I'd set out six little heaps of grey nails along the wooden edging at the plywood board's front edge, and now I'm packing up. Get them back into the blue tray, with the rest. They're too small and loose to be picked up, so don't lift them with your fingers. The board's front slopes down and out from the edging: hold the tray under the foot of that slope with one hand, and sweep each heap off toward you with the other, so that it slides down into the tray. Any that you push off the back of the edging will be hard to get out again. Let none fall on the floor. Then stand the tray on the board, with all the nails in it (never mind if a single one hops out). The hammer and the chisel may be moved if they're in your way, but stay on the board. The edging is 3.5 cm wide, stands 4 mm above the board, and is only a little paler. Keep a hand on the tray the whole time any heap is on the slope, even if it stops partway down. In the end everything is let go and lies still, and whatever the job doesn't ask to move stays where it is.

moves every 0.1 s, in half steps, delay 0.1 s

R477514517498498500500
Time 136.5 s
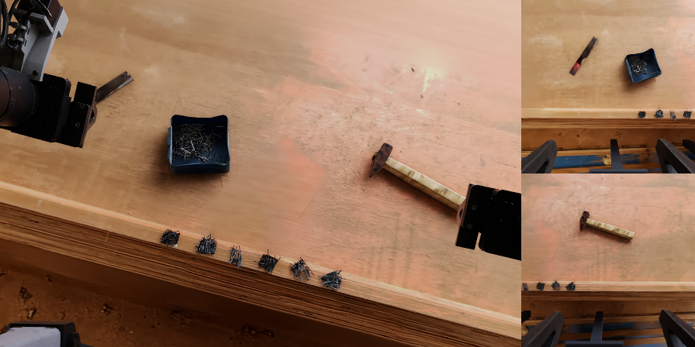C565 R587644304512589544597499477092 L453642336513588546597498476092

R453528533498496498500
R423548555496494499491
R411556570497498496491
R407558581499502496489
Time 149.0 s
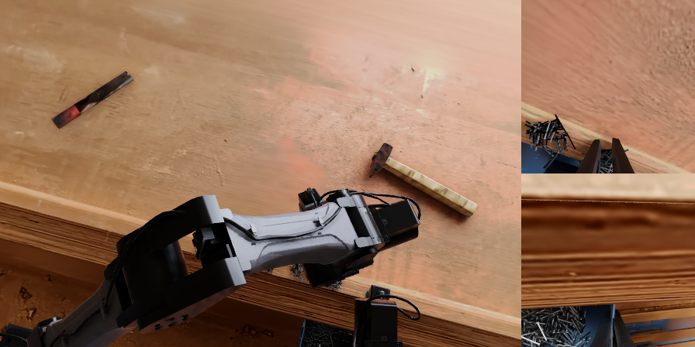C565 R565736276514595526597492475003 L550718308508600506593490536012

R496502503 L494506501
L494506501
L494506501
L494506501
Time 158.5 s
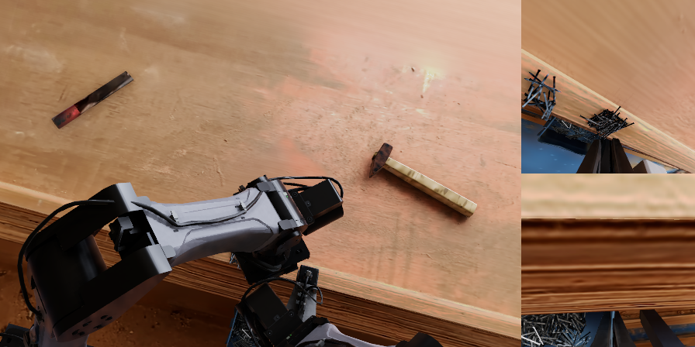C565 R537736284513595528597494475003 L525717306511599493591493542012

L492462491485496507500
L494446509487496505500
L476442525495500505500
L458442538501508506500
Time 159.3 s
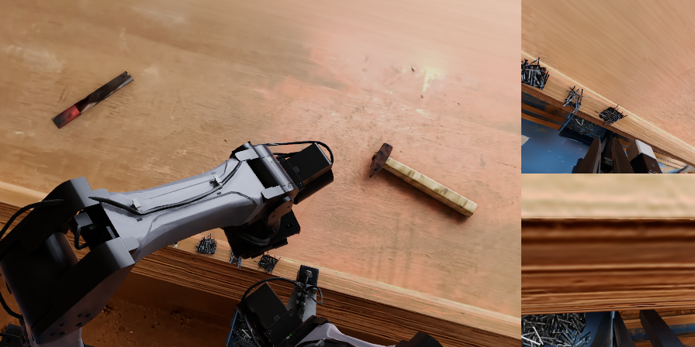C565 R537736284513595528597494475003 L519705314509600499593493537012

L443518531508512509500
L459518530505508505500
L481512518504506501500
L494504511
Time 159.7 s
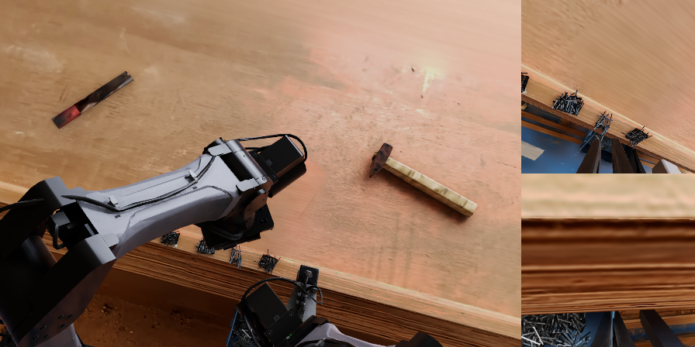C565 R537736284513595528597494475003 L509707318503600502595496532012

L501500506
L501500504
hold
hold
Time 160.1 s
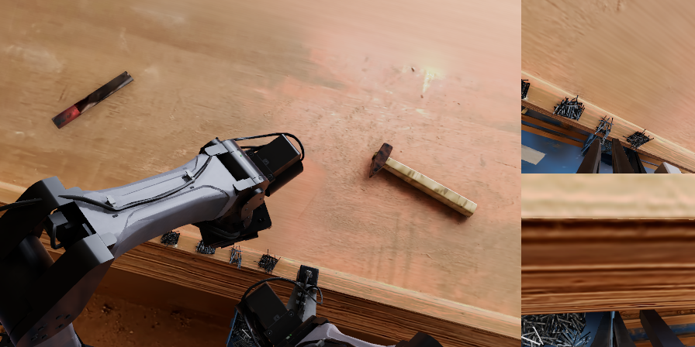C565 R537736284513595528597494475003 L509707319504600504595495530012

hold
L514506499
L526510495500496498500
L545518491500494498500
L561524488500492498500
L569532487498490498500
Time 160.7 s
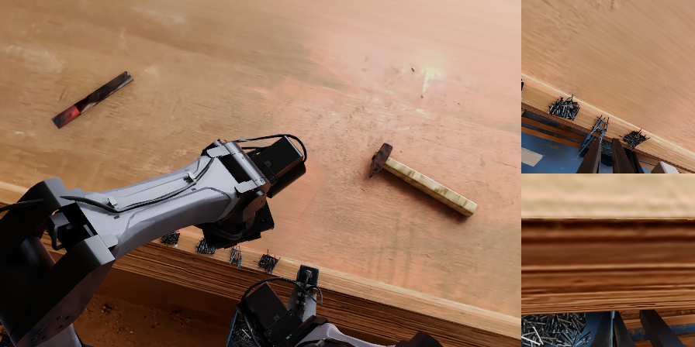C565 R537736284513595528597494475003 L511708318505600504595494530012

L566532492500488498500
L552526496500488498500
L538528499500488498500
L531530500500490500500
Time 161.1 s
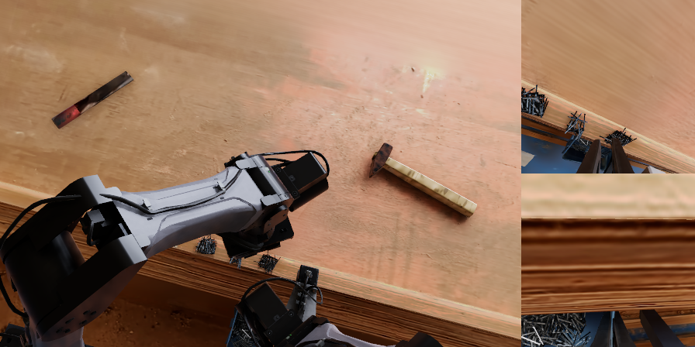C565 R537736284513595528597494475003 L518712316506600504595493532012

L525532501500492500500
L522534498
L518530497
L513532495
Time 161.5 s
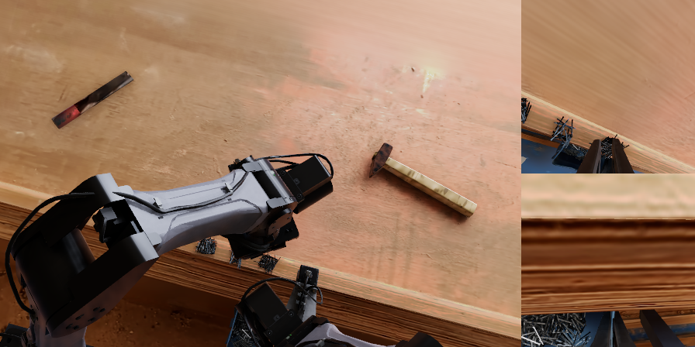C565 R537736284513595528597494475003 L521714317507600506594491534012

L509536492497496505500
L504540491495496505500
L502538489495496505500
L500534488495496505500
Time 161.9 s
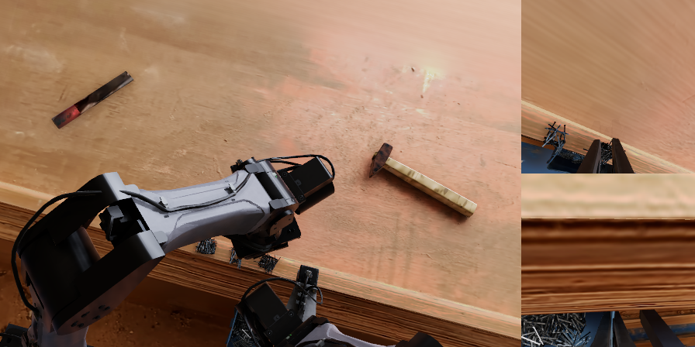C565 R537736284513595528597494475003 L522715318508600506594491534012

L502528487495496505500
L502526489495496505500
L502526489495496505500
L500526488495496505500
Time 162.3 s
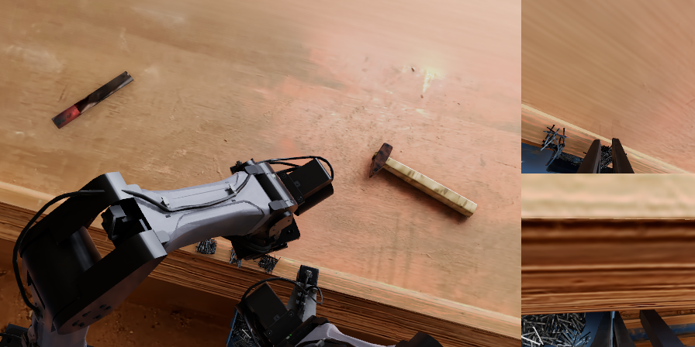C565 R537736284513595528597494475003 L522716318508600506593491534012

L500520490495498505500
L500510492
L501506494
L501506494
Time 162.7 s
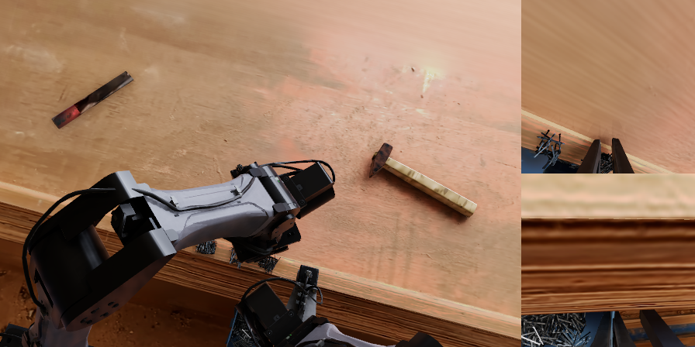C565 R537736284513595528597494475003 L522718317506600505593492536012

L501506494
L501506494
L501506494
L501506494
L501506494
L501506494
L501506494
L501506494
L506504487
L512502477
L515504462494500501500
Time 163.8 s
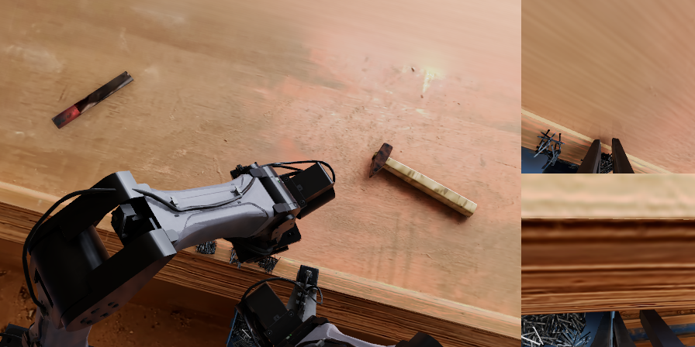C565 R537736284513595528597494475003 L522718317506600506593492536012

L519504452490502500500
L516504446481500497500
L510504445473500497500
L503504442465500497500
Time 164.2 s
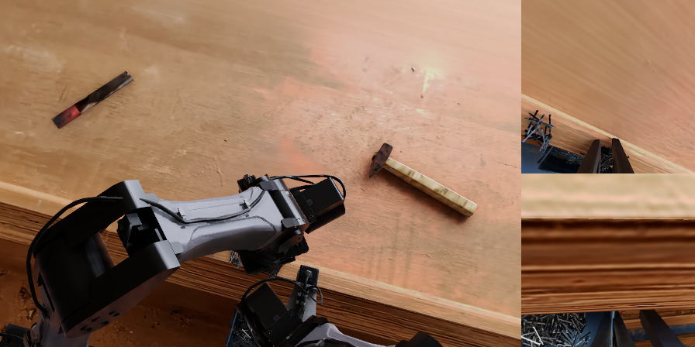C565 R537736284513595528597494475003 L525718312506600506593492535012

L500504435459502498500
L495500442463502499500
L491498453470502502500
L489478463476502504500
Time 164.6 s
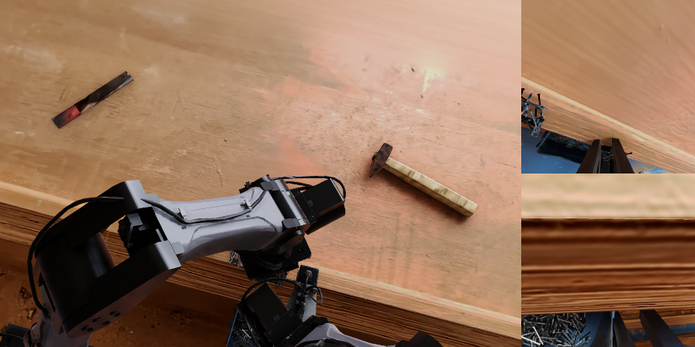C565 R537736284513595528597494475003 L526718308510599497593492536012

L487460472483500505500
L485440497487500505500
L487422519492500501500
L462424544506504501500
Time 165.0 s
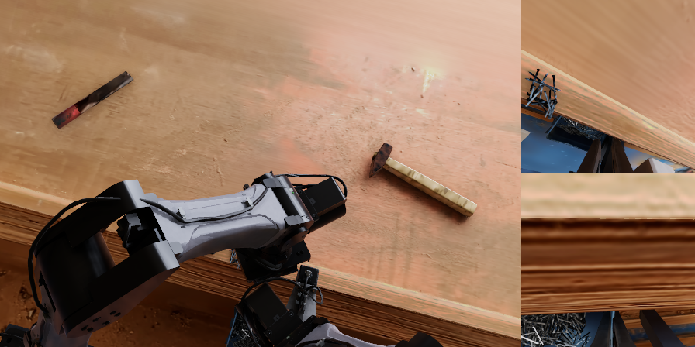C565 R537736284513595528597494475003 L525716306507599490593497536012

L430432560519510505500
L411450558524514508500
L406468552526516509500
L420488540518514509500
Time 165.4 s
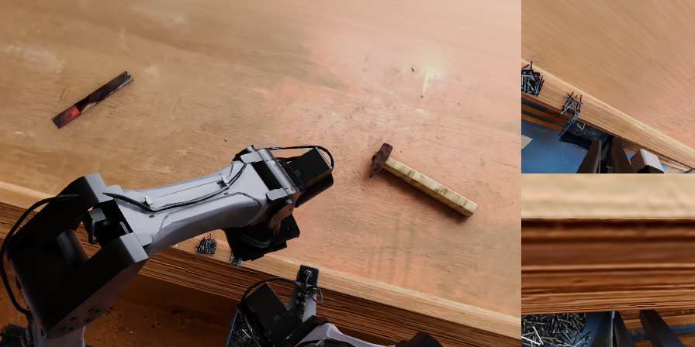C565 R537736284513595528597494475003 L518709314507600497593495536012

L437496534511512504500
L468490526510510498500
L488482521509508494500
L499476515509508494500
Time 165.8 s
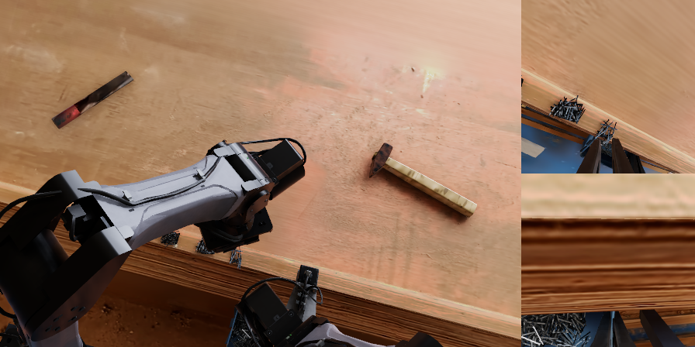C565 R537736284513595528597494475003 L509711317501600500594499534012

L498476513507506495500
L498476511507506495500
L498476511507506495500
L498478511505504495500
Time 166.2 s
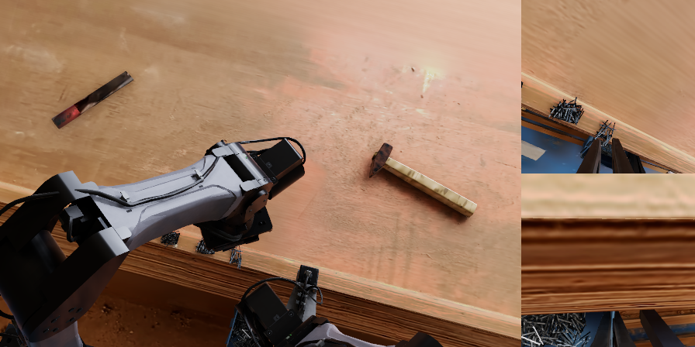C565 R537736284513595528597494475003 L509711318502600501595498532012

L495488507
L496498503
hold
hold
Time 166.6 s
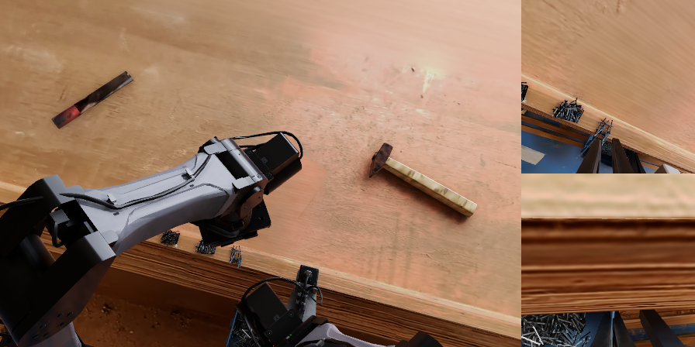C565 R537736284513595528597494475003 L509708319505600503595495530012

hold
R483500505 L500512498
R463500509 L500522498
R446498514 L500534498
R446498516 L502536500
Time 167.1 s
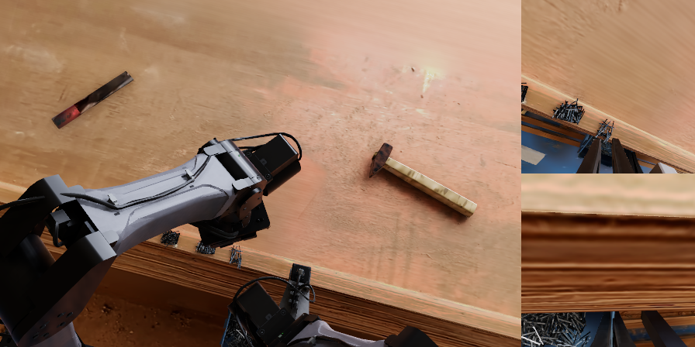C565 R534736285513595528597494477003 L509709319504600503595495530012

R459498512500508498498 L504536501
R476500504499508496498 L505534503
R488502500499508496498 L505536503
R494502499499508494498 L502540502
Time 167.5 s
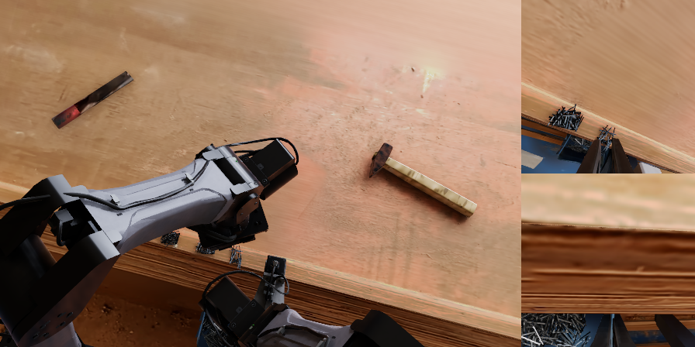C565 R523736288510595529598496479003 L509712319506600504595493530012

R494500501499508494498 L502540500
R493500503499508496498 L500538498
R496498503501508496498 L500534500
R504500499501508496498 L500534500
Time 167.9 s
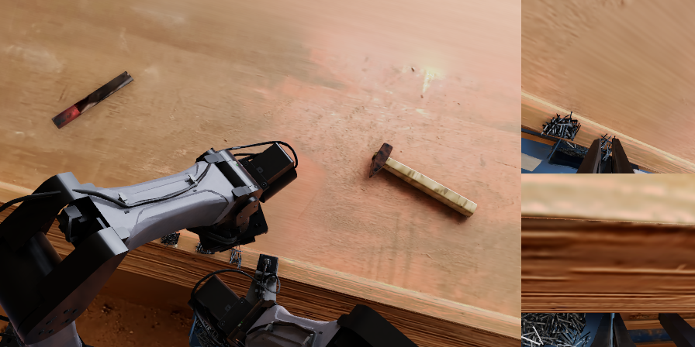C565 R521736288510595528598496479003 L509714319506600504595493530012

R509500496501506494498 L500536500
R512500498501506494498 L500536498
R514500497501506494498 L500532498
R512500500501506496498 L500526498
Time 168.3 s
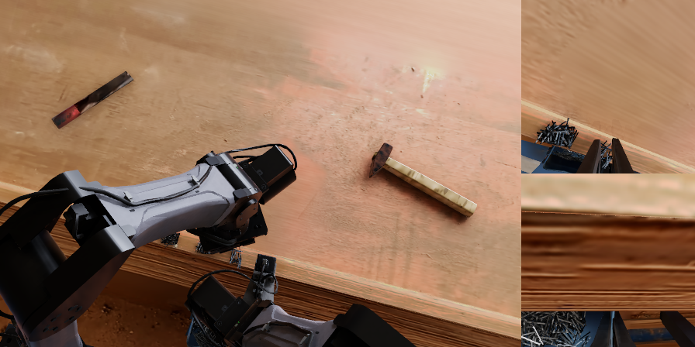C565 R520736288510595528597496478003 L509717319506600504595493530012

R510500500501504496498 L500522498
R508500500 L497522496
R506500501 L497522496
L497518496
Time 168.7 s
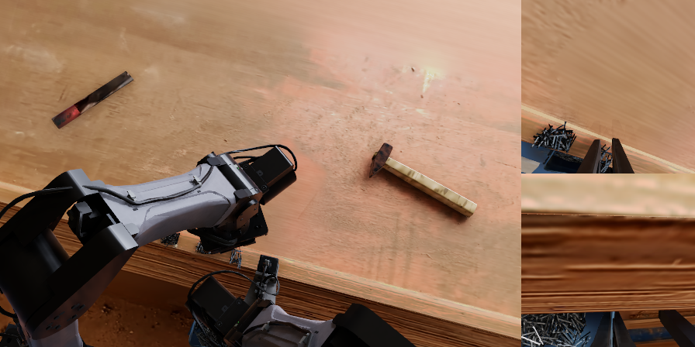C565 R521736288512595528597494476003 L509718319506600504595493530012

L499510496
L500508498
L500508498
L500508498
L497508496
L497508496
L497508496
L497508496
L497508496
L497508496
L497508496
L502502487
L504496477
L508496466
L512498457
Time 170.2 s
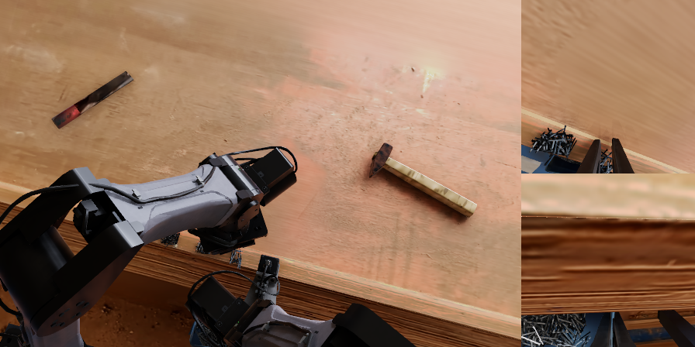C565 R521736288513595528597494476003 L509719319504600504595494530012

L512498445492498500500
L509498441487496498500
L505498442483496497500
L500498437479496496500
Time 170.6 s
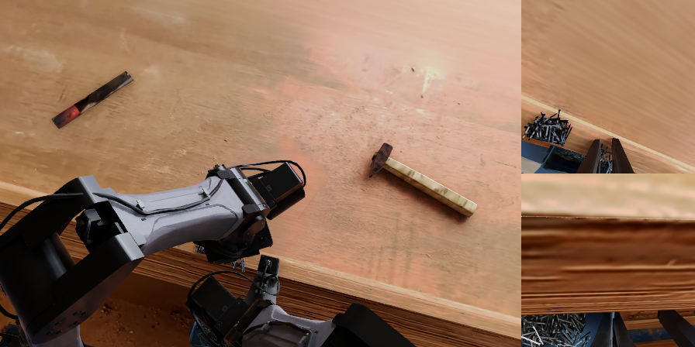C565 R521736288513595528597494476003 L510719316503600506596495529012

L499498443479496498500
L497498450481496497500
L496480458484498499500
L495460460484498499500
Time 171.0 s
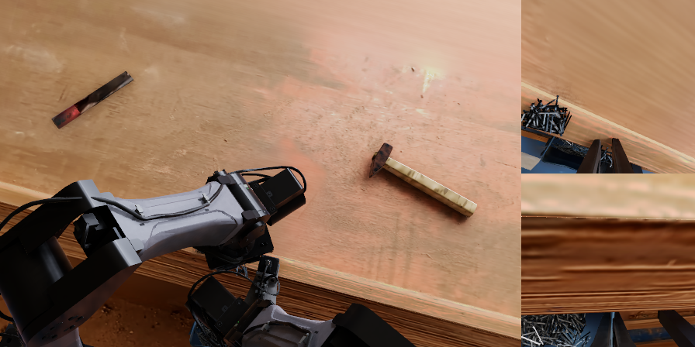C565 R521736288513595528597494476003 L511719313505600503595495530012

L490442478486498501500
L492422500491498498500
L476416533501494496500
L449422552507492497500
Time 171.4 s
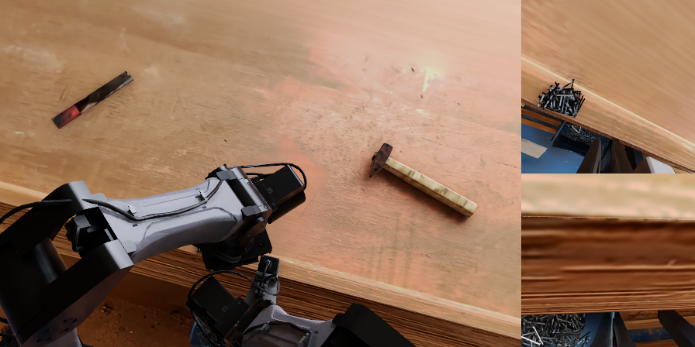C565 R521736288513595528597494476003 L510716310502600498595498530012

L430448550506492499500
L429468544508496500500
L444486527
L454498515
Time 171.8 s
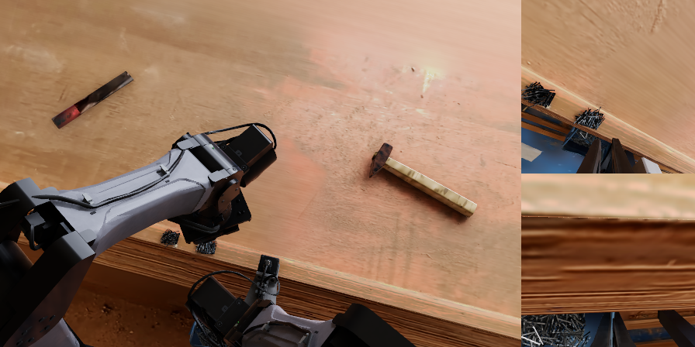C565 R521736288513595528597494476003 L500709321505600502593495538012

L477494508502506500500
L491488508504504497500
L501484504506504497500
L503484504506502497500
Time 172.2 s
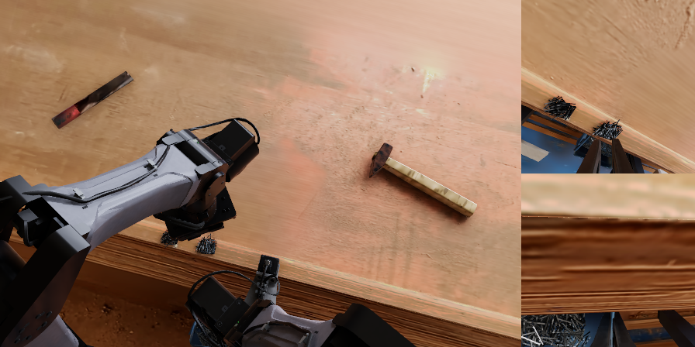C565 R521736288513595528597494476003 L496710322503600501593497537012

L503484504506502497500
L503484504506502497500
L503484504506502497500
L502488502
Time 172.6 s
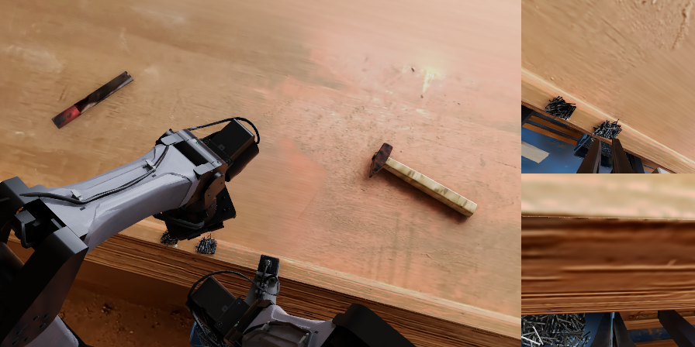C565 R521736288513595528597494476003 L496709322503600502593496536012

L502494500
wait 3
R486500503 L500512500
R471500508 L502522500
R458500512 L502534500
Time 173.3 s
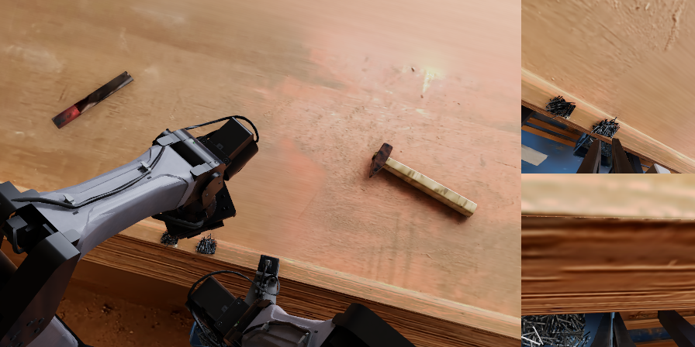C565 R521736288513595528597494476003 L496708322504600504593495536012

R452498513 L504538501
R459496510 L506538501
R476498503500506498498 L506534501
R485500499498506498498 L504536499
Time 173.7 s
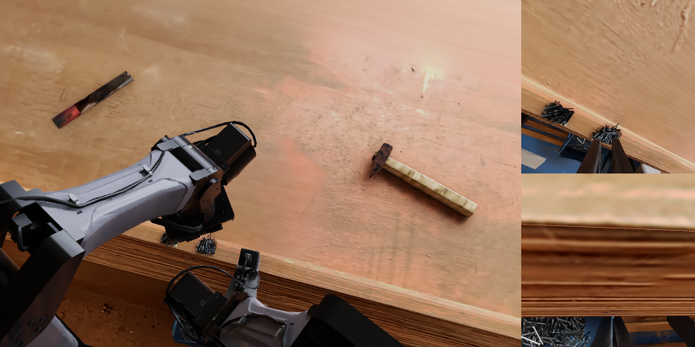C565 R513736291511595529597495478003 L496711322505600505593494536012

R489500498497506496498 L504536499
R488500500500506498498 L504538497
R486498501 L502538498
R490498500 L502536498
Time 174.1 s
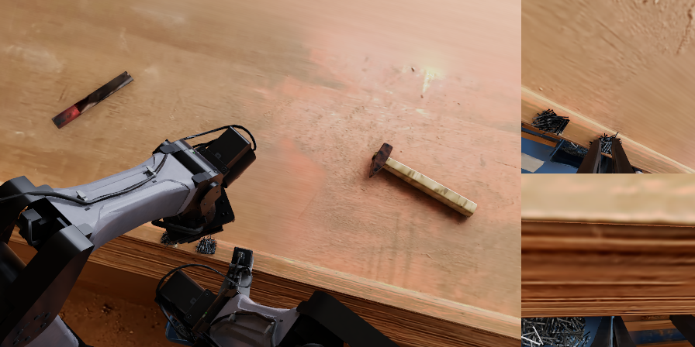C565 R510736291512595529597494478003 L496714323505600505593493536012

L502536498
L502532498
L502528498
L502522498
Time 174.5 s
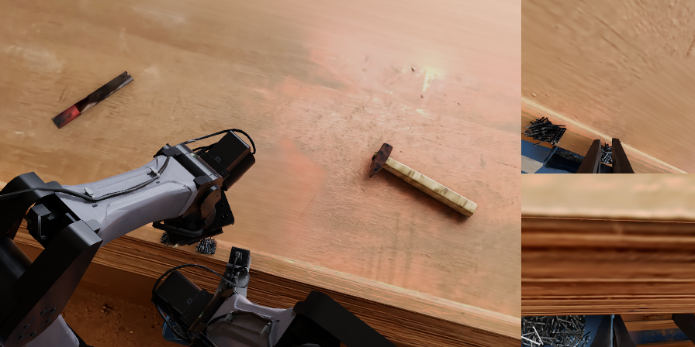C565 R509736291512595529597495477003 L496717323505600505593493536012

L501520496
L499520494494500503500
L499520494494500503500
L499516494
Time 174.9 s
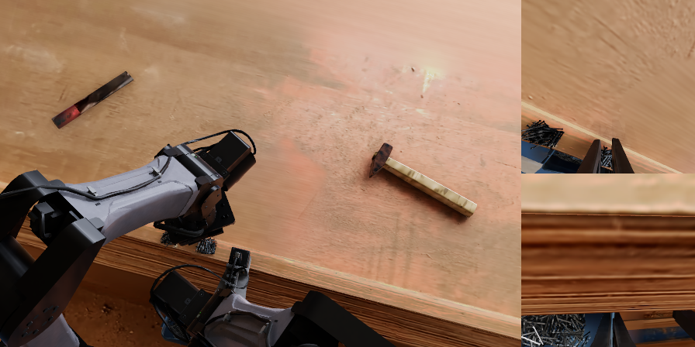C565 R509736291512595528597495476003 L496718323505600505593494536012

L501508496
L501506496
L501506496
L501506496
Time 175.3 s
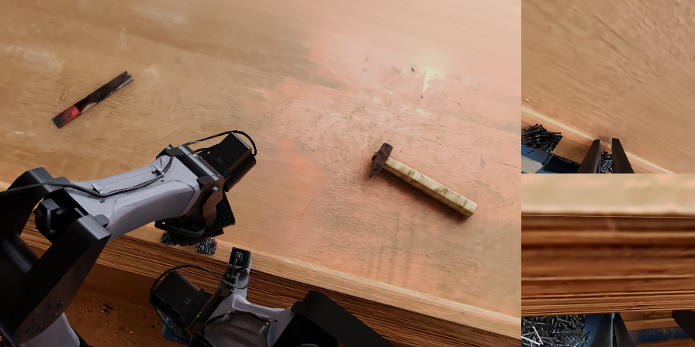C565 R510736291513595528597494475003 L496719323504600504593494536012

L501506496
L501506496
L501506496
L501506496
L499506496
L501506496
L503502485
L508496476
L513496463
L517496452494498499500
L516498444489496498500
L512498443485494497500
